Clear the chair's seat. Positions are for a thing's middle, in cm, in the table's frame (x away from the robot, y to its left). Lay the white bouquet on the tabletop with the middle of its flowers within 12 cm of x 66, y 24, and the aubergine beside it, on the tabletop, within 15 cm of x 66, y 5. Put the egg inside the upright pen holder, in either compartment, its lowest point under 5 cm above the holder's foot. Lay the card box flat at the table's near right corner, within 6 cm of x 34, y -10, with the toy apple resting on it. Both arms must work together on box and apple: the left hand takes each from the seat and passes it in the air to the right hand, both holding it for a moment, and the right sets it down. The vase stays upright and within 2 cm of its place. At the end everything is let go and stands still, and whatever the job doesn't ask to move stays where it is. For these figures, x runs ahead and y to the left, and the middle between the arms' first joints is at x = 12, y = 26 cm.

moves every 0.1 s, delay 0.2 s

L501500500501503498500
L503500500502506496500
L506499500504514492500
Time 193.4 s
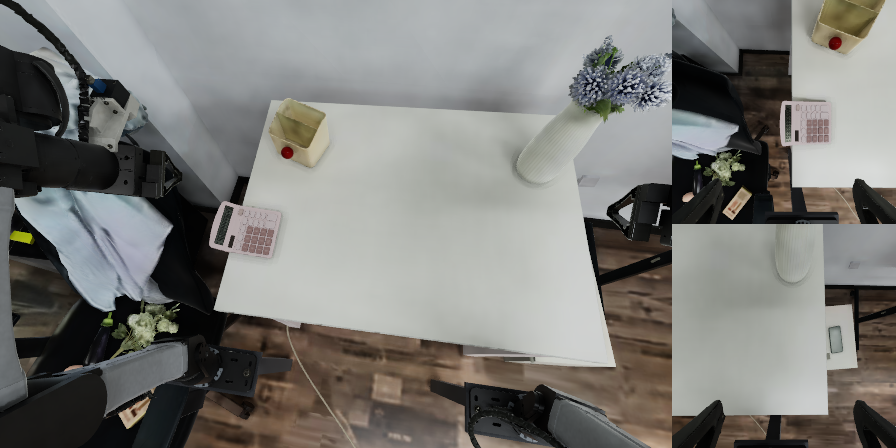C567 R594601295507588547599501485093 L418603319506589545599500487093

L510498501507520488500
L510497503513527483500
L512497504518532479500
L504499507525530475500
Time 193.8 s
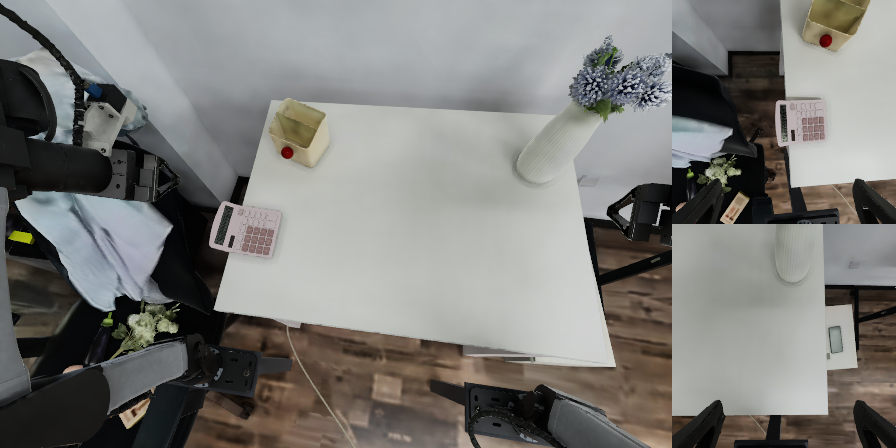C567 R594601295507588547599501485093 L417605319519588544597490477093

L498500509530527471500
L483509509531515468500
L471516509530506465500
L462523503526495465500
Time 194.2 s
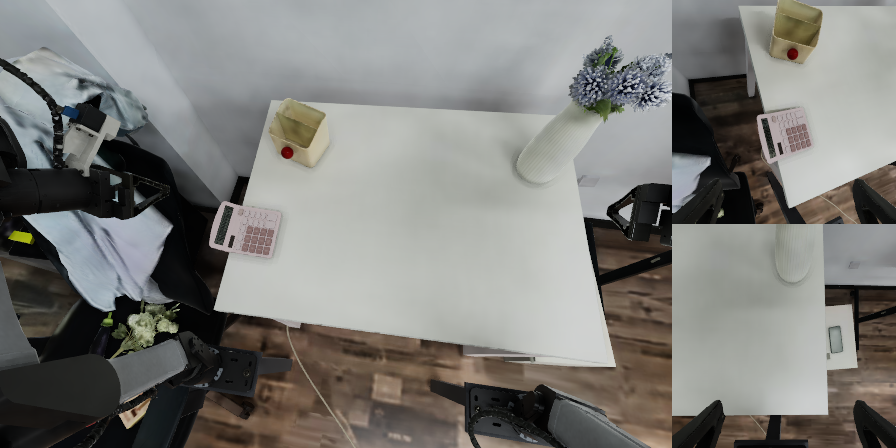C567 R594601295507588547599501485093 L410613318552567554585467460093

L458526499523487466500
L460528491517480468500
L461529486513476468500
L465531480507474468500
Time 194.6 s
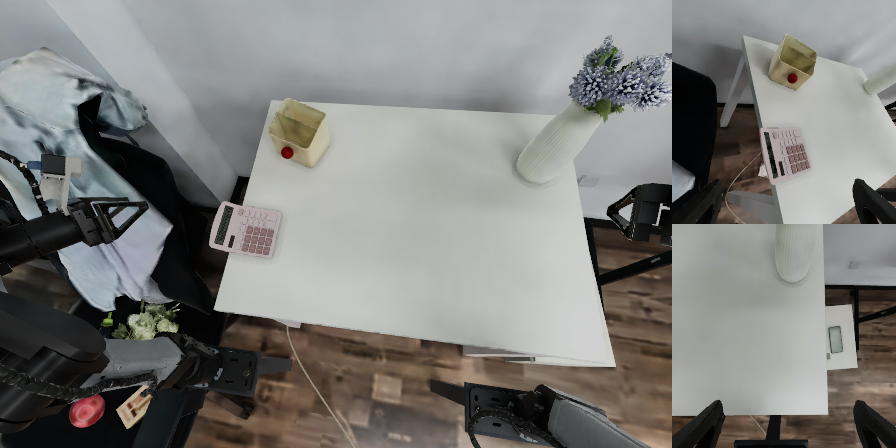C567 R594601295507588547599501485093 L397626316560542568577445468093

L467533476503472467500
L473533472500472466500
L476533470497472465500
L480531467496472464500
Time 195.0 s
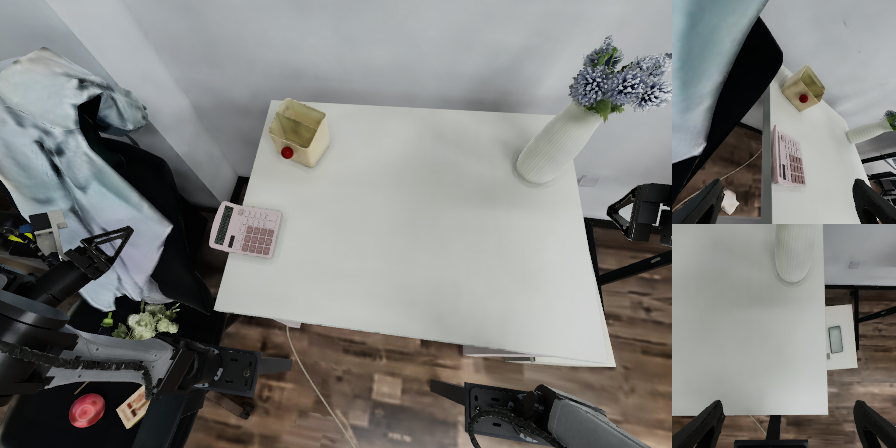C567 R594601295507588547599501485093 L386640307548525584559420490093

L482531465494472463500
L479529460493471463500
L474529456492471463500
L468530450489473470500
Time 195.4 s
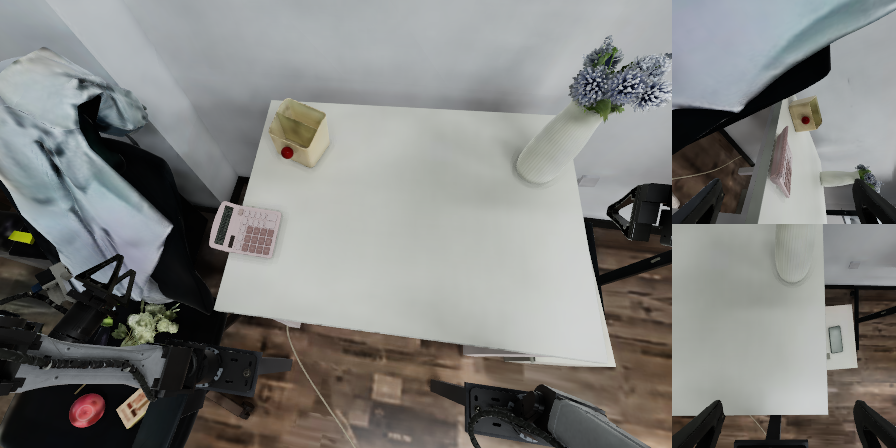C567 R594601295507588547599501485093 L380652294527518595526404511093

L465531445485476475500
L464530443477481485500
L462530441470485491500
L466527444462489498500
